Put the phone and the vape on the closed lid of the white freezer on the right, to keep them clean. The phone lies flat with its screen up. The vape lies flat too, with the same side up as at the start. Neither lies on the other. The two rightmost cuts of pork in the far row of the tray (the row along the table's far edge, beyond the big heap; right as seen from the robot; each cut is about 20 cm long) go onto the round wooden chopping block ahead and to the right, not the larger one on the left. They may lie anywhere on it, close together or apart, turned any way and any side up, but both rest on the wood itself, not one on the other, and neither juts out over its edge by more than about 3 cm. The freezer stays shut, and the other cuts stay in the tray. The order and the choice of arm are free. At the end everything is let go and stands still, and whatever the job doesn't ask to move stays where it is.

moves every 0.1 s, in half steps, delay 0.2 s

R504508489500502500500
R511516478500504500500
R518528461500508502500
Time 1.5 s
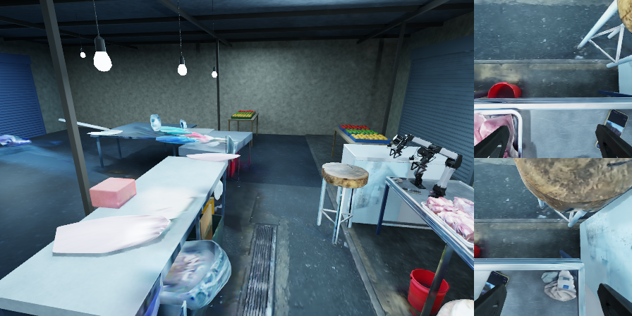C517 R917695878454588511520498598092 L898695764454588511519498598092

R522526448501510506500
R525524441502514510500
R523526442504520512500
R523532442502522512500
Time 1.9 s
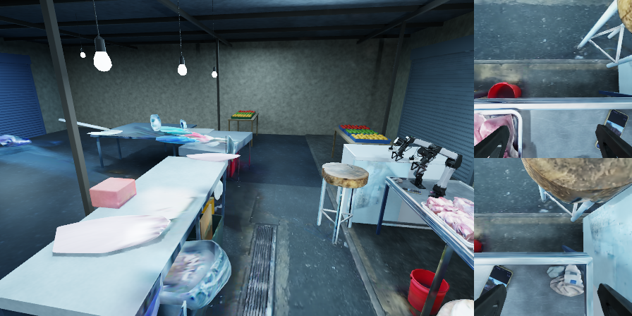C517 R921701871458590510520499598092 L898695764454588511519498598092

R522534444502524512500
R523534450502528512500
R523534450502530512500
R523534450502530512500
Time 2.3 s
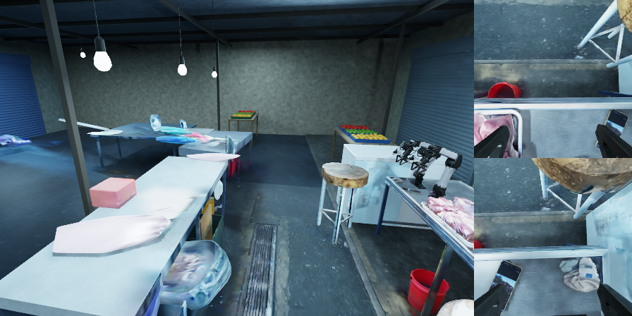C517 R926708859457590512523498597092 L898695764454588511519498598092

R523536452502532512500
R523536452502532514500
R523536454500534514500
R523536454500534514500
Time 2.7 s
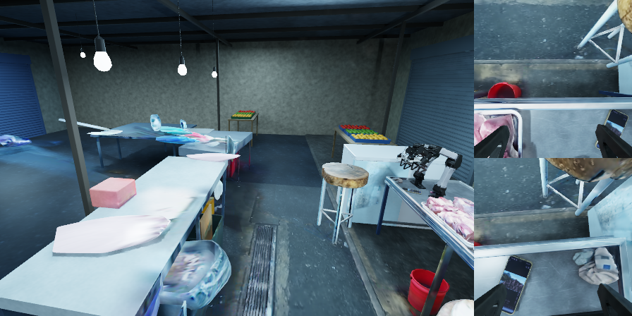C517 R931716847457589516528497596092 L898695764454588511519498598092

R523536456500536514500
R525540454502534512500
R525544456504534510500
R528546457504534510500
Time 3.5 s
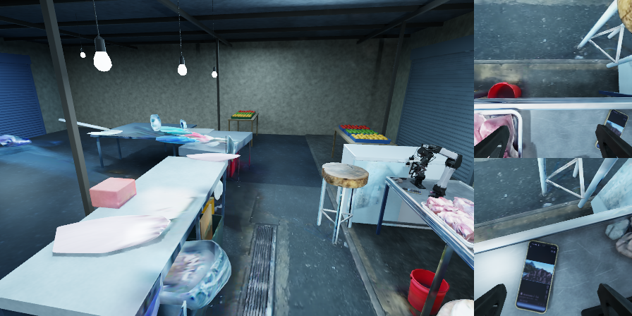C517 R940730825456587522543499590092 L898695764454588511519498598092

R524554460504526510500
R515536479504520510500
R510536488504518510500
R509536493503514508500
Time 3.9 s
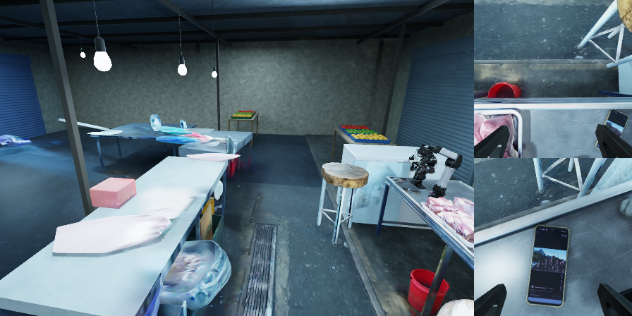C517 R944739815457586527552498586092 L898695764454588511519498598092

R511542492507510507500
R510532498509508505500
R507528503507506505500
R503524508507504505500
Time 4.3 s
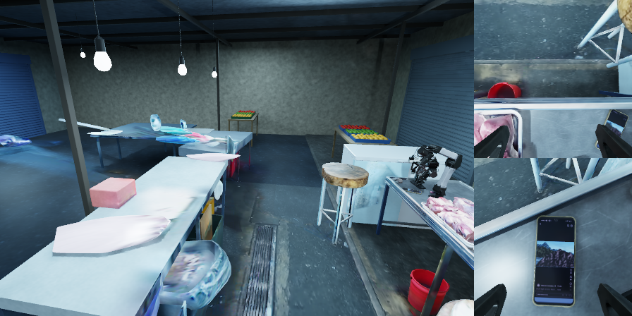C517 R946745811457586529557501582092 L898695764454588511519498598092

R504526512509502503500
R504524514510502502500
R504522514510502502500
R506520513510500502500
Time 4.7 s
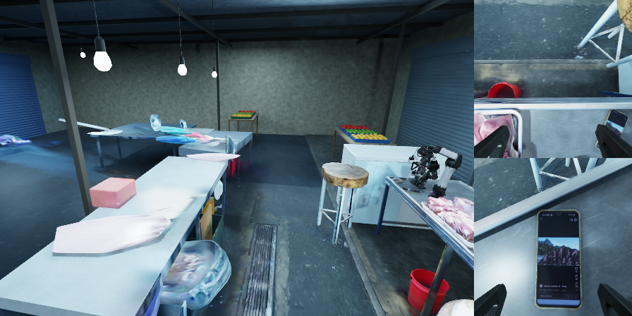C517 R946749810457586528559502581092 L898695764454588511519498598092

R506520513510500502500
R506520513512500502500
R504514515512500502500
R503508518512500500500
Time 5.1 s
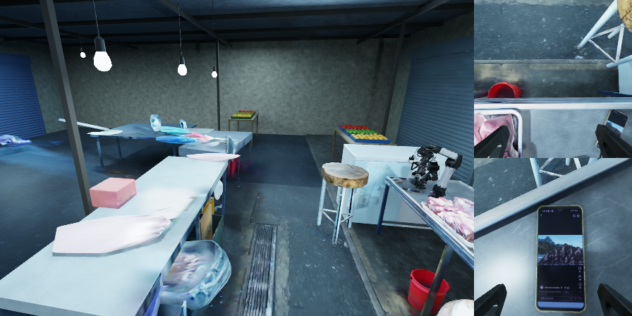C517 R946752809457586528559503581092 L898695764454588511519498598092

R503504522510500500500
R503502522512500500500
R504502524512500500500
R504500524512500500500
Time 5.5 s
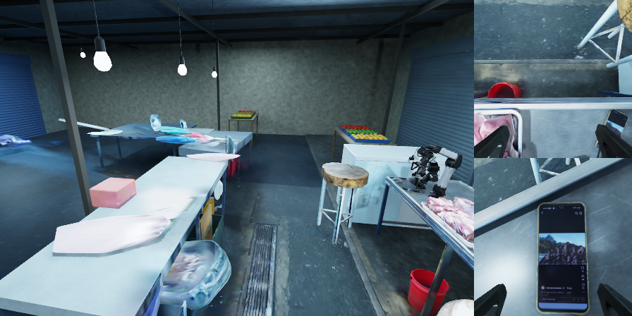C517 R946753808457586528559503580092 L898695764454588511519498598092

R503500522512500500500
R503500520510500500500
R503498518510498500500
R504498515508498501500
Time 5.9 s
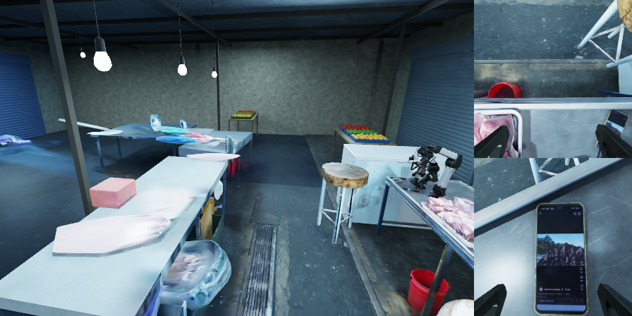C517 R947753809457585529560502580092 L898695764454588511519498598092

R504498510506498501500
R503498504
hold
hold
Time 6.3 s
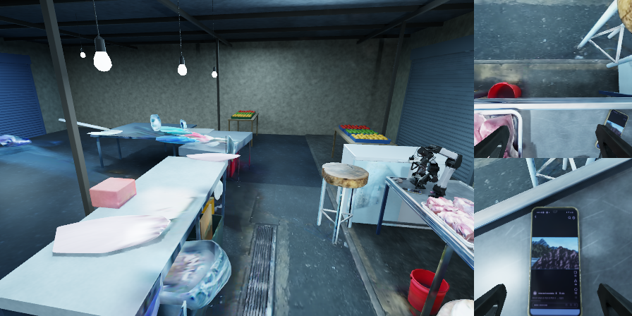C517 R947753811456584532559500581092 L898695764454588511519498598092

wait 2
R496504501
R493508505
R491510506
R488512504
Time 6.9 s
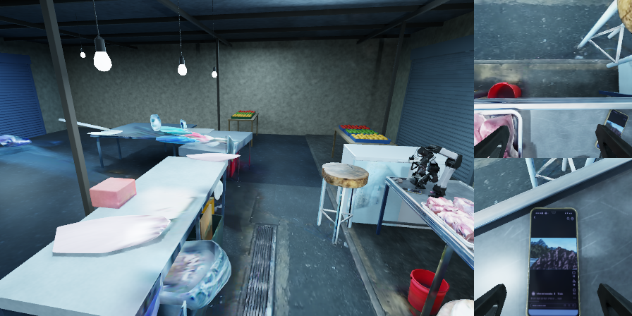C517 R947753811456584533559499581092 L898695764454588511519498598092

R484512499
R481512495494500501500
R479514493492500501500
R479514493492500501500
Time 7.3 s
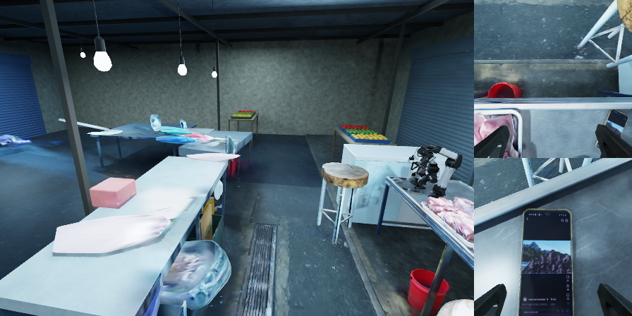C517 R947755814457583535559496581092 L898695764454588511519498598092

R481514493492498501500
R478516491492498501500
R478516491492498501500
R478514489492498501500
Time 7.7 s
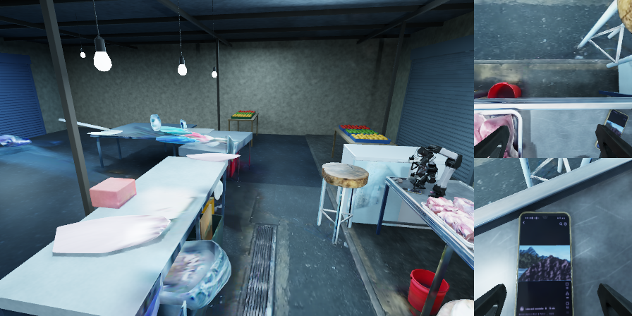C517 R946756815458583536560496580092 L898695764454588511519498598092

R480516489492498503500
R480518489492498503500
R480518491492498503500
R478518489490498502500
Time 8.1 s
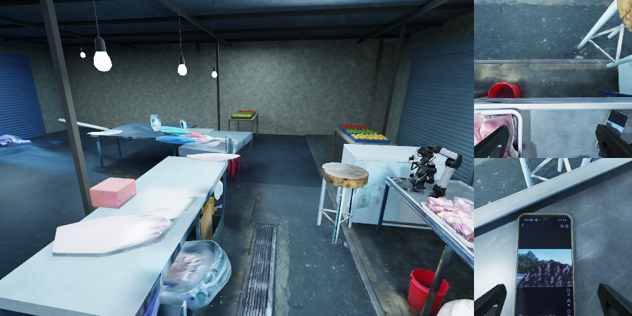C517 R945758816458583536560496580092 L898695764454588511519498598092

R478518489490498504500
R480516487490498504500
R482518487492498503500
R481518485492498503500
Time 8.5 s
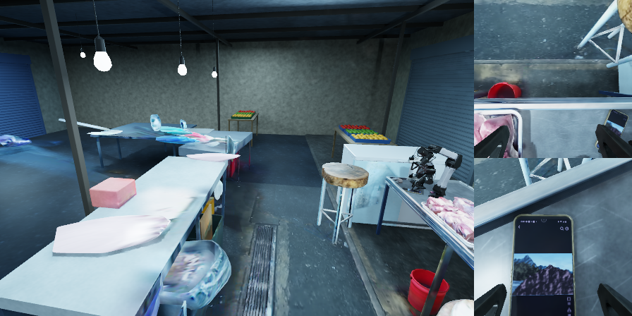C517 R944761817458583536560496580092 L898695764454588511519498598092

R482518487492498503500
R484518486490500504500
R484516486490500504500
R483518484492500503500
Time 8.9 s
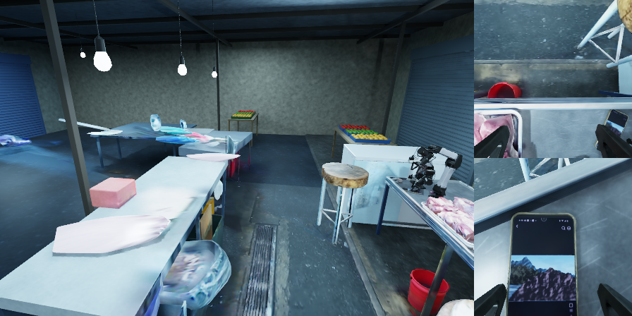C517 R944763817458583536559495580092 L898695764454588511519498598092

R485520484492500503500
R500500500500500500500
R500500500500500500500
hold
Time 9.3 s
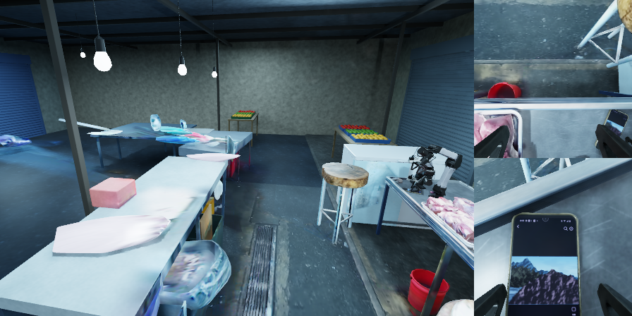C517 R943764817456583536559496581092 L898695764454588511519498598092

hold
R494498499496502501500
R490498498494502499500
R485498494492502499500
R482498491490500500500
R484504488490500500500
R486508486490498500500
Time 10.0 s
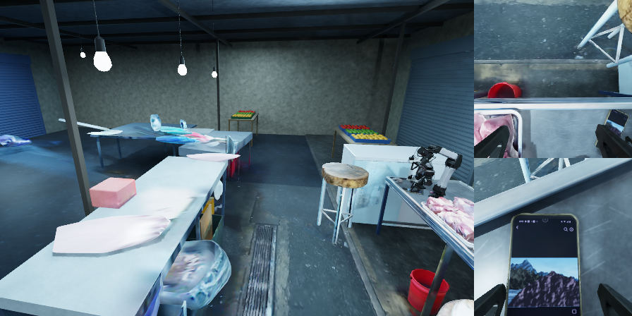C517 R942764818457583536560496580092 L898695764454588511519498598092

R489512483488498502500
R489518483488498502500
R489520483490498502500
R489520481490498500500
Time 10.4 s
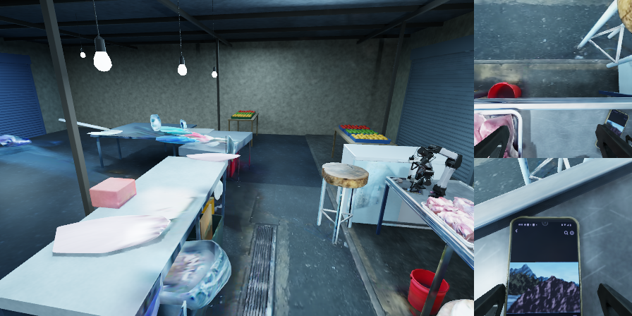C517 R942765818457583536560496580092 L898695764454588511519498598092

R489522481490498500500
R489522483490500500500
R491518483490500500500
R500500500500500500500
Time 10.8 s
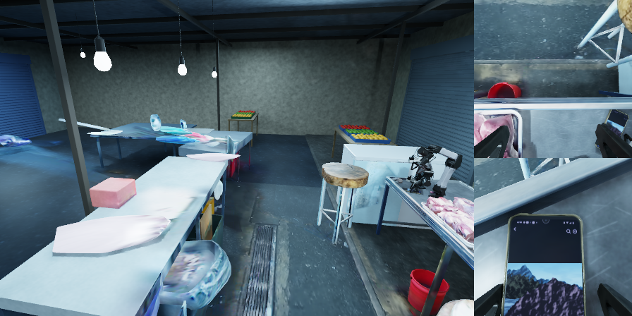C517 R941766818457583536560496580092 L898695764454588511519498598092

R500500500
hold
hold
hold
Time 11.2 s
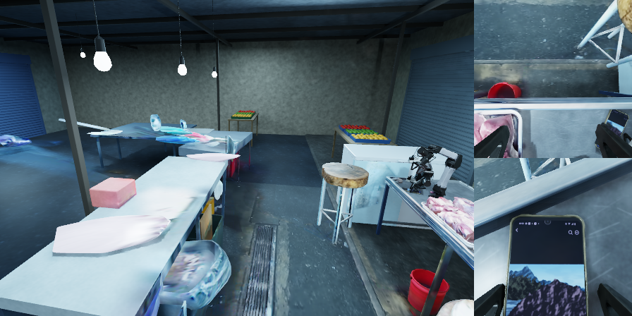C517 R941767818456582536559497580092 L898695764454588511519498598092

R498502500500500500460
R500502498500500500460
R500502498500500500460
R500502498500500500460
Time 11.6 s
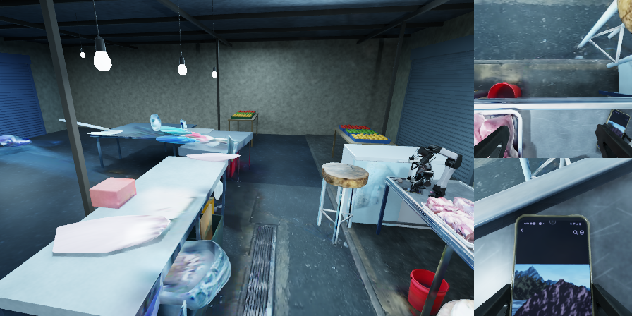C517 R941766818456582536560497580076 L898695764454588511519498598092

R500502500500500500460
R500502498
hold
R498480500
R498458500
R497422509
R494390511496502501490
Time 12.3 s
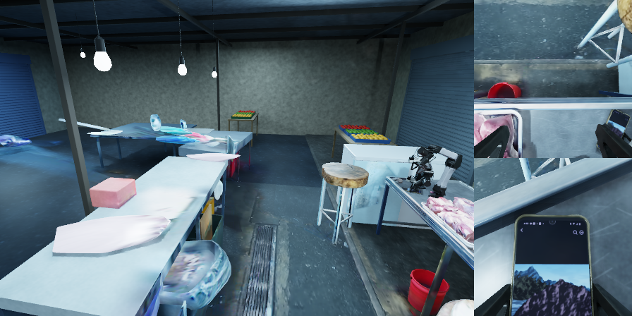C517 R941766818456582537560496580076 L898695764454588511519498598092

R485372533492504503490
R481372560494506501490
R484398581500506498490
R487418585504504497490
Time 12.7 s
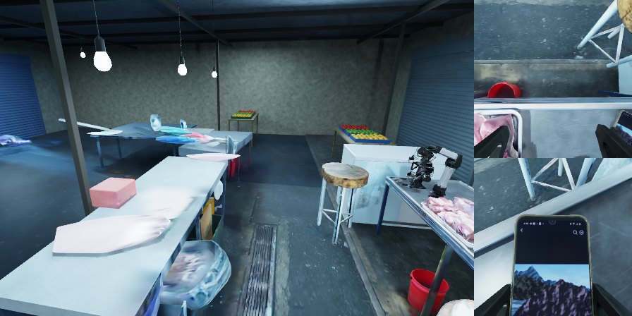C517 R939754820457583536562499579076 L898695764454588511519498598092

R486432579502502498490
R483438573498500500490
R479438572496500503490
R476438568494498503490
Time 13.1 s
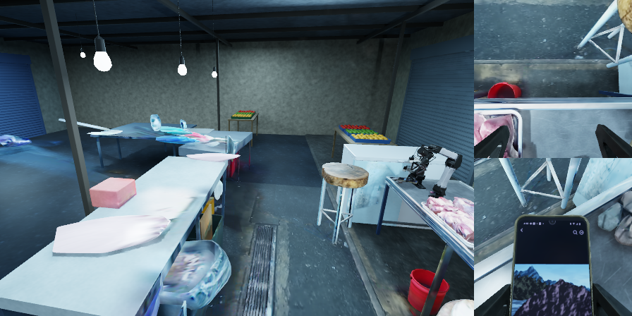C517 R937743834462583540568496574076 L898695764454588511519498598092

R476440568495498505490
R476438565495496505490
R475438563493496507490
R475436563493496509490
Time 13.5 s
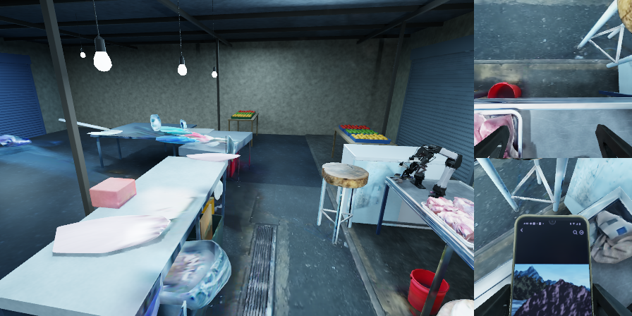C517 R935738848466584543572494569076 L898695764454588511519498598092

R476438565494496511490
R476436565494494513490
R476436565494494515490
R474432565497492519490
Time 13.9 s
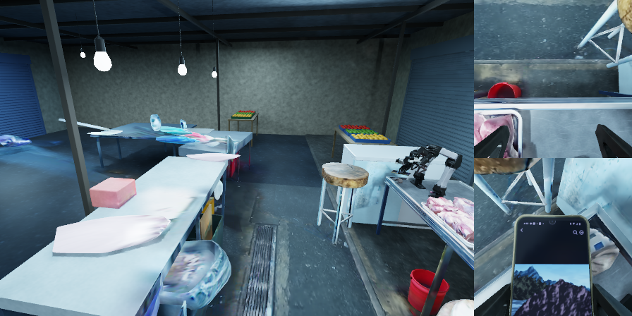C517 R934733861472586544576492564076 L898695764454588511519498598092

R472432565497492521490
R472430567498492525490
R468428570500492526490
R467426572503492530490
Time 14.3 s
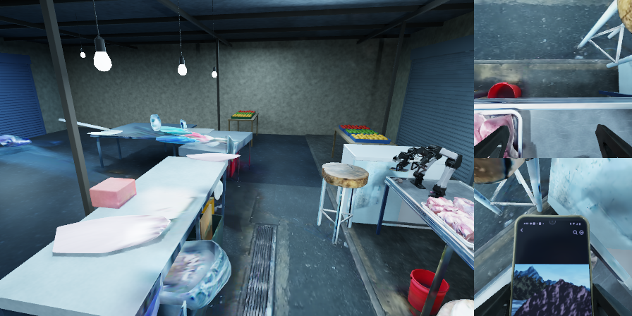C517 R937729874479588543579489560076 L898695764454588511519498598092

R463422575505492532490
R464422579507492533490
R464424583511492531490
R465426584513492530490
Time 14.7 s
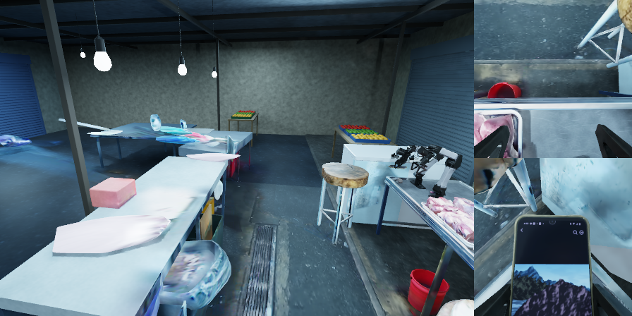C517 R940725885482589541582491556076 L898695764454588511519498598092

R465426588515492530490
R468422592517492532490
R471422598519494531490
R473420599521494531490
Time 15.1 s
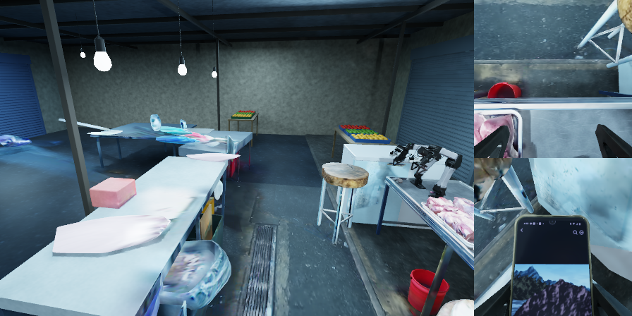C517 R943722897484591539585493553076 L898695764454588511519498598092

R474420603523494531490
R476420605525494529490
R480422606527494528490
R483422608529494528490
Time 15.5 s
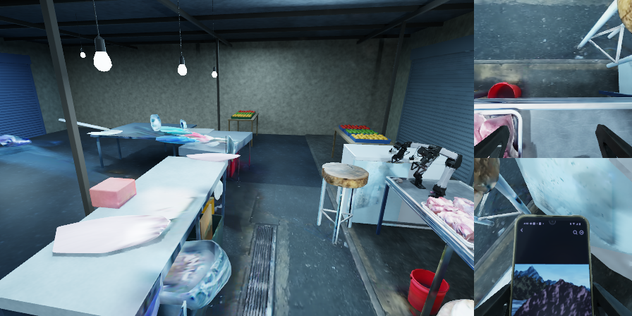C517 R947720909485591538587495548076 L898695764454588511519498598092

R487422611530494526490
R487422613530496526490
R490422617532496523490
R492422617532496523490
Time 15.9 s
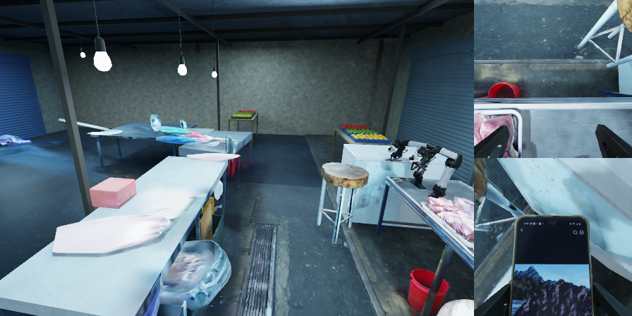C517 R951718921485592537590496544076 L898695764454588511519498598092

R496424618534496521490
R500424617534498521490
R504426617533498519490
R506428618535498519490
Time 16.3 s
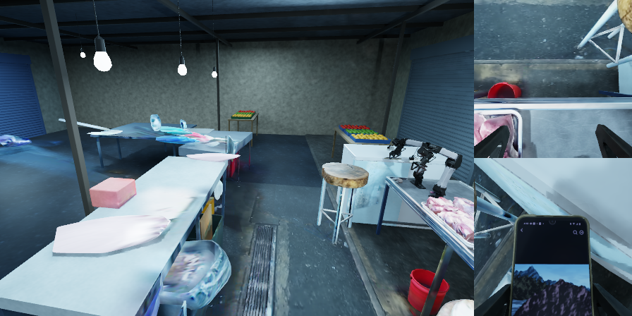C517 R955716933485591538591498540076 L898695764454588511519498598092

R508430618535498517490
R510432618535498517490
R511432620535498515490
R515432619535500515490
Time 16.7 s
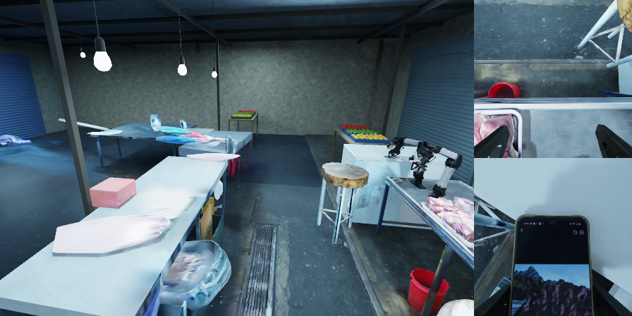C517 R961716946486591539593498536076 L898695764454588511519498598092

R516432617533500515490
R518434615532500513490
R519438610530500511490
R520446604528498512490
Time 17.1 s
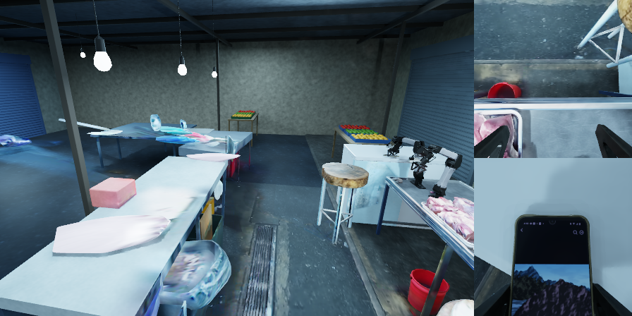C517 R967716960488590542595499531076 L898695764454588511519498598092

R508448576526496510490
R506462564524496510490
R500470555524494510490
R499474561526496510490
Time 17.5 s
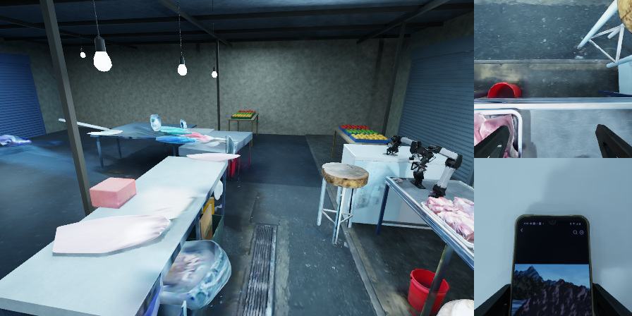C517 R972717972489589544596498528076 L898695764454588511519498598092

R499472557524496510490
R496482553524496508490
R493488546522496509490
R492494542522494509490
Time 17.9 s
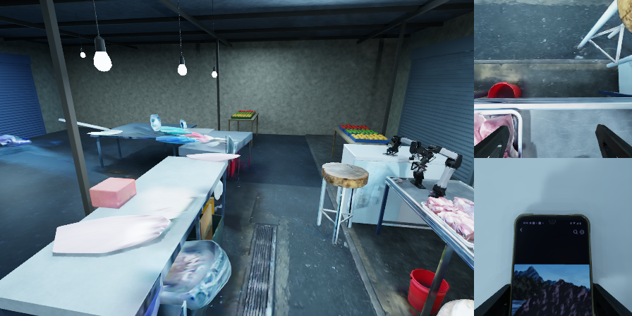C517 R973718974488589545596499527076 L898695764454588511519498598092

R494498537520494509490
R493498533517494507490
R492498528515496508490
R494504525513496506490
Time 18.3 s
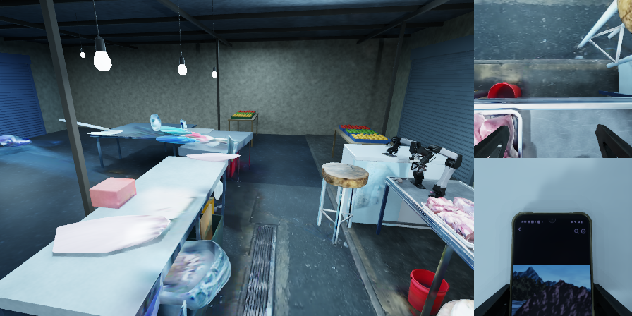C517 R974719977488587547596499527076 L898695764454588511519498598092

R494508525513496506490
R494508525513496506490
R494508525511496506490
R494508525511496506490
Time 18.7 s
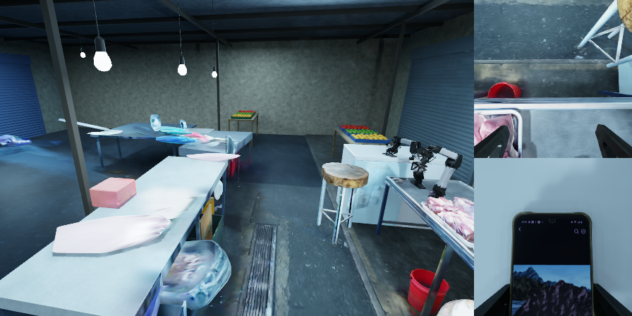C517 R974719977487586549596498527076 L898695764454588511519498598092

R494508525509496507490
R494508525509496507490
R494508525509496507490
R494508525509496507490
R494508525509496507490
R494508525509496507516
R494508525509496507516
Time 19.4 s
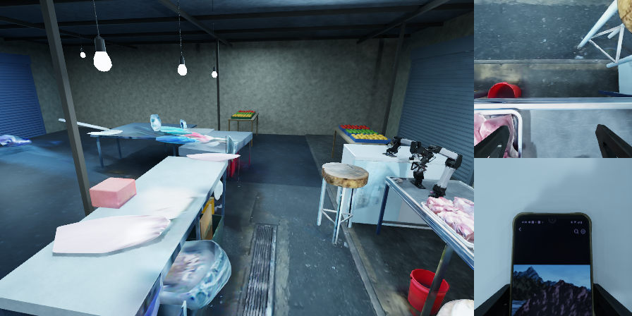C517 R974719977487586549596498527076 L898695764454588511519498598092

R494508525509496507515
R491508522509494505500
R491508522509494505500
R493508517507496503500
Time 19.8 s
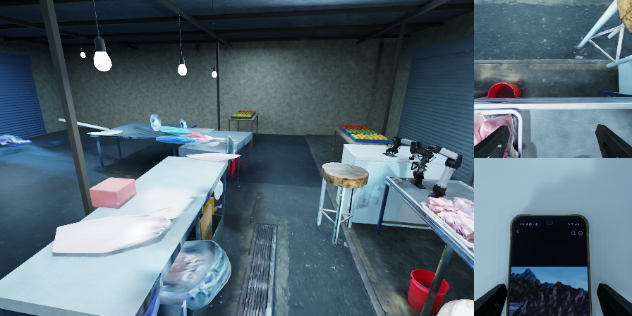C517 R974719978487585551596499527091 L898695764454588511519498598092

R496506511
R499506504
R500486498
R501464492
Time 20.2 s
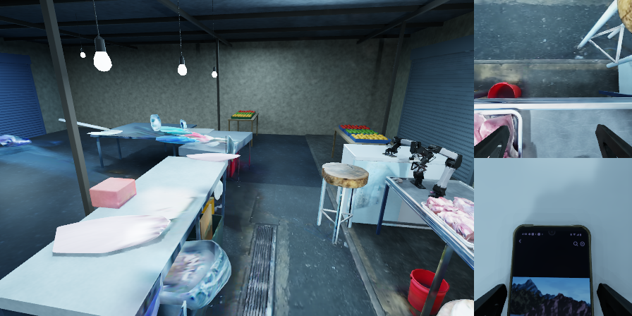C517 R973720980484583553596500528091 L898695764454588511519498598092

R499438478500494500500
R496414462500490500500
R496408462504490501500
R482414448509478503500
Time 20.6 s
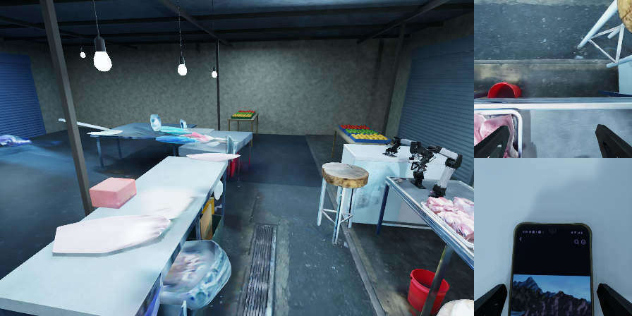C517 R973719979484585550596500529091 L898695764454588511519498598092

R469428430509468505500
R458432411511458504500
R450424401515454506500
R444424400515450508500
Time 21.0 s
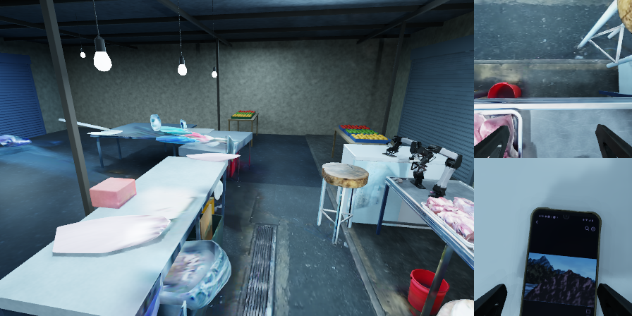C517 R972717973481587545592500538091 L898695764454588511519498598092

R444426403517450507500
R439432406518448509500
R436436403515446508500
R434438401516444510500
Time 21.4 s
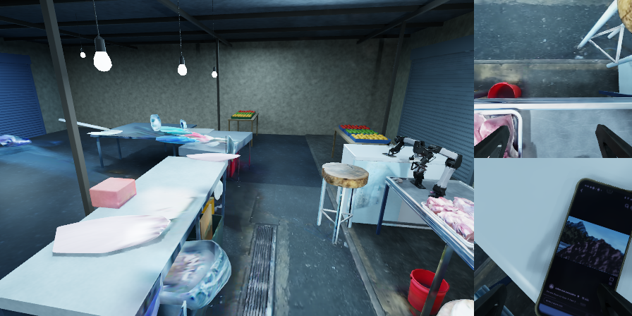C517 R967715960471587540583502556091 L898695764454588511519498598092

R436440401516444510500
R439444396514444510500
R441446396514444510500
R443448394514444510500
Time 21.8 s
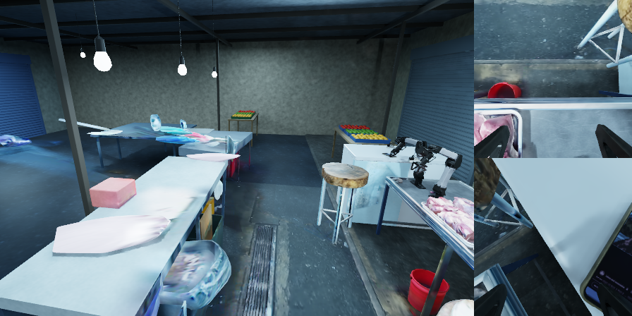C517 R960714947461587531567503574091 L898695764454588511519498598092

R444452389514442510500
R446454389512442510500
R450456388512442510500
R452460388510442511500
